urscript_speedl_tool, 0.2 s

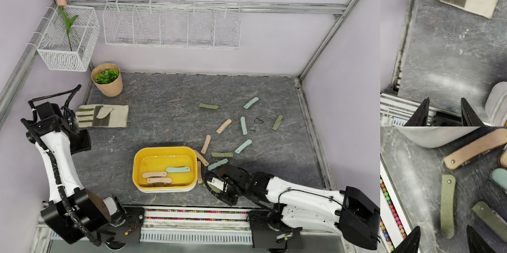R 144 890 197, -35 93 14, 40 1 92, 59. L -377 744 319, -7 97 23, 96 0 29, 40. Camera 936, 2 88 48, 100 -2 0

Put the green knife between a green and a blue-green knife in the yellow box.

speedl(in_tool([0.003, 0.004, 0.021, 0.01, 0.01, -0.02]), a=5) # right
rq_move(149) # right
speedl(in_tool([0.000, 0.000, 0.000, 0.00, 0.00, 0.00]), a=5) # left
rq_move(147) # left
